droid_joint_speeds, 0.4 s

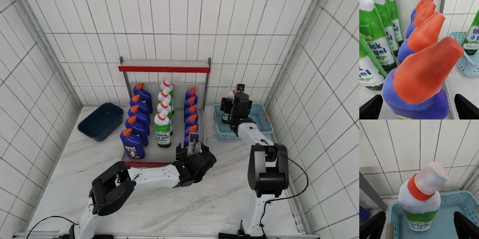R joints 7 112 83 9 9 3, 589 -324 213, 93 -15 -34, -16 -99 0, 91. L joints -63 125 89 -2 -59 -32, 369 -105 145, 95 2 -32, 2 -100 -3, 91. Camera -116 -57 900, 65 1 -76, 1 -100 0

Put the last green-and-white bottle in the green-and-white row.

[-0.02, 0.28, 0.30, -0.02, -0.02, -0.01, 0.00, -0.16, -0.19, -0.14, -0.23, -0.12, -0.21, 0.01]
